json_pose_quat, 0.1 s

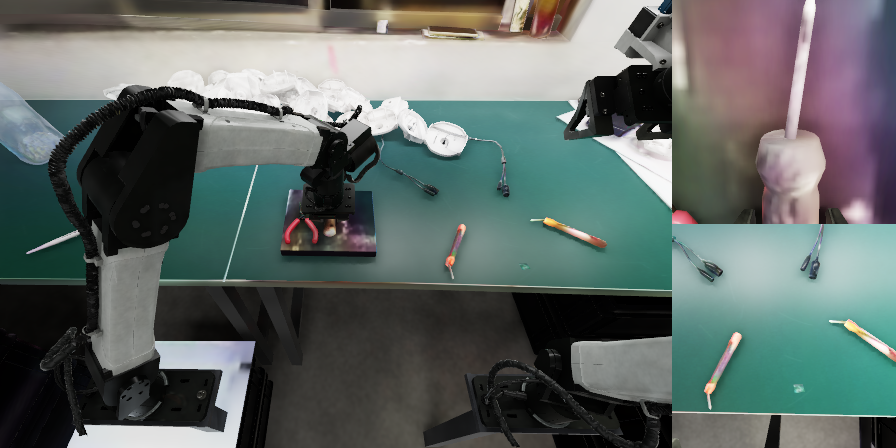R 271 -355 306, 49 -1 -87, -1 -100 0, 94. L 344 29 38, 25 0 -97, 1 -100 0, 32. Camera -88 3 547, 63 2 -78, 2 -100 -1
{"right": {"position": [0.271, -0.355, 0.306], "rotation": [0.002, 0.968, -0.003, 0.252], "gripper": 0.094}, "left": {"position": [0.344, 0.029, 0.038], "rotation": [0.001, -0.992, -0.005, -0.125], "gripper": 0.032}}

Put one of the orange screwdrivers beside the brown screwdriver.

{"left": {"position": [0.335, 0.030, 0.072], "rotation": [0.002, -0.992, -0.005, -0.124], "gripper": 0.040}}
